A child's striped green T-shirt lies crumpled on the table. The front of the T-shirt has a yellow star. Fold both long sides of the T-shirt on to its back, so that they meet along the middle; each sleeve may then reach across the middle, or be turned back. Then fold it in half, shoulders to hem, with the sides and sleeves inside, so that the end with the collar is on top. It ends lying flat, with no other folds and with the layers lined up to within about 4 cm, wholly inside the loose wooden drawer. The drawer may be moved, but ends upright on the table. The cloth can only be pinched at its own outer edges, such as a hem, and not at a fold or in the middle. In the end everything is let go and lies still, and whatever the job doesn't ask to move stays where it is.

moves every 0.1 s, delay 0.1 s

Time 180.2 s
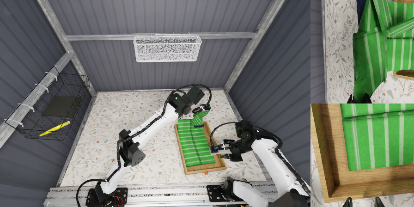C550 R585678306474597505498494600025 L542645356529578555506556417012

R511486497496510500500 L497497463499493498490
R515483501497513500500 L497502459500492499490
R511487502498510500500 L501497471502493497490
R511488501497511500500 L505499472505494496490
R511488502497512501500 L503505473506493497490
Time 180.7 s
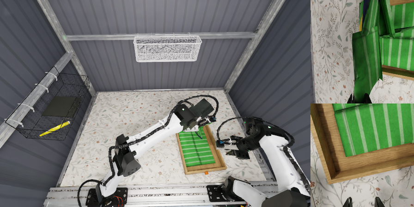C550 R590671307475597507510495599025 L544647340526581553508553416012

R515485504497515501500 L501510468507493498490
R511488503498512500500 L502503477507494497490
R510488502498512500500 L503505476508494496490
R511488502498514501500 L501508477509493496490
R515485505498516501500 L499514473510492497490
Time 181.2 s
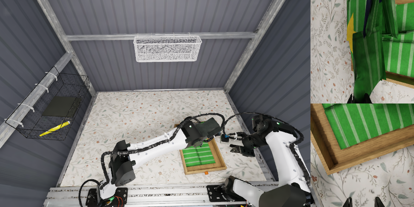C550 R595666309476597510524496597025 L546654328523578558511557418012

R511489504498513501500 L500508481509493497490
R509491504498513501500 L501511481508493497490
R510493504498514501500 L500515483508493497490
R513491507498516501500 L497524480508492498490
R510493506499513500500 L496518485507493499490
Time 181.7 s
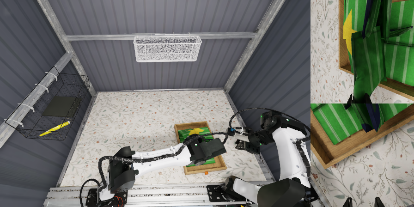C550 R601661312477597513540497592025 L547663317520574564514562423012

R510495507499513500500 L498521484507494499490
R511497507499514501500 L498527487507494499490
R514497509499516501500 L496538486506494501490
R511498508499514500500 L496536488505494502490
R509499509500512500500 L497535490505495502490
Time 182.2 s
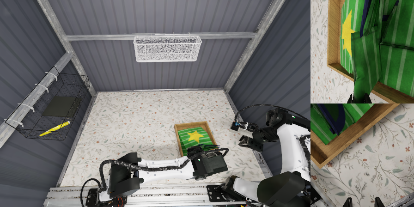C550 R605659314478596515553499584025 L548671309519571568519566427012

R509499509500511499500 L495531493505495502490
R510499509501510499500 L494529494505495503490
R509500509501509499500 L494527495504496503490
R509500508501508499500 L493525495504496504490
R508500508501507498500 L491524496503497504490
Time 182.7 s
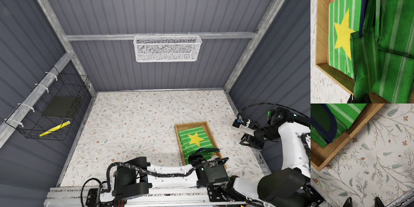C550 R607659316479596515562501579025 L550678305518568571523567430012

R508500507501507498500 L490526496502497506490
R507500507501506498500 L489527495502498506490
R507500506501506498500 L489529495501498507490
R508500507501506498500 L488530494500499507490
R507500506501505498500 L488528495500499508490
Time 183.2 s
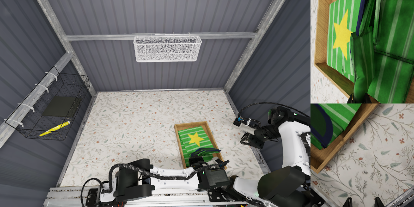C550 R608659317479596516566502575025 L551680304518566573525568432012

R507500505502504498500 L488523497501499507490
R506500504502503498500 L489519499501499506490
R505500504501502498500 L489516499501499506490
R504500504501502498500 L488516500501499506490
R504500504501502498500 L488516500501499506490
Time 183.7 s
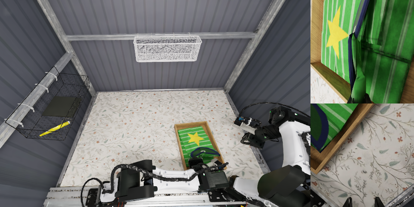C550 R609659317479596517568502574025 L550683303517567573525568431012

R504500504 L490514500501499506490
R503500503 L493509500501499504490
R502500501 L495503501501499503490
L495499502
L496498502
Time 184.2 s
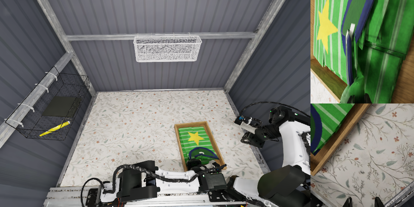C550 R609659318481596518569500572025 L549687302514567573522569431012

L498498502
L499498501
hold
hold
hold
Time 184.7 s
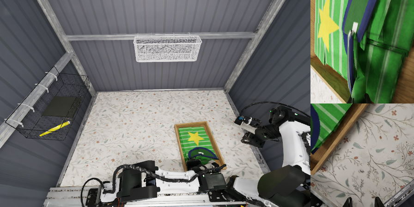C550 R610659318481597518569500572025 L548687303512567573521570432012

L501498500
L501498500
L501498500
L501498500
L501499500
L501498500
L501498500
L501499500
L501499500
L501499500
L501499500500500499518
L501499500500500499518
L501499500500500499514
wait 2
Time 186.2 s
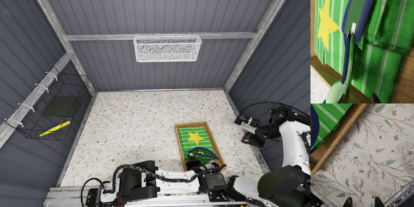C550 R610659318482597518569500572025 L548687303512567573521570432028

hold
hold
hold
L496485485
L493471470
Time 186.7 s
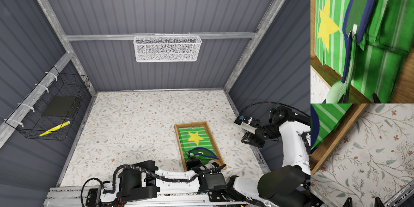C550 R610659318482597518569500572025 L548687303513567573522570432028

L479457469498501499500
L469445474496501496500
L454444492494500495500
L444454503491500497500
L441468506489501499500
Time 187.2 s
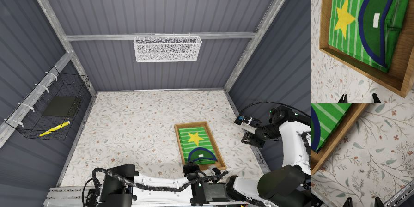C550 R610659318482597518569500572025 L539669293519567571524567430028

L442475506488503501500
L448481504489504501500
L454485502489505501500
L460491501489505502500
L460499504489505502500
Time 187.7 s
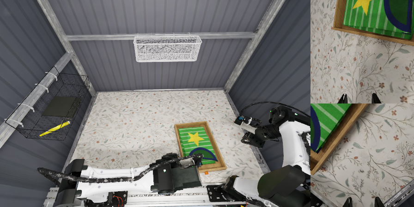C550 R610659318482597518569500572025 L518656297524572565529558424028

L460505506489506502500
L462508507489506501500
L477507502491506501500
L486509501492507500500
L490512501492507500500
